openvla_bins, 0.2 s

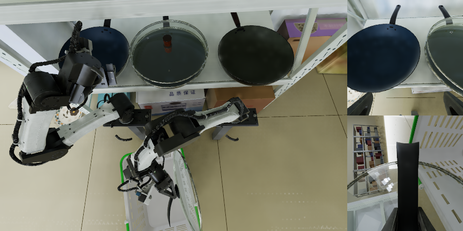R -3 322 688, 59 80 8, -21 6 98, 26. L -258 -164 589, 0 -58 82, 100 -1 -1, 94. Camera 1082, -4 -35 -94

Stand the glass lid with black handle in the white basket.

131 137 155 128 128 128 0 128 128 128 128 128 128 255
